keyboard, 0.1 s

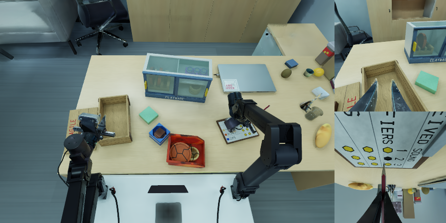R 438 792 439, 67 72 18, -27 2 96, 5. L -265 675 379, 16 17 97, 99 0 -16, 18. Camera 866, 2 85 52, 100 -2 0

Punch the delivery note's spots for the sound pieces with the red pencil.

R> a3 r1 s5 x5
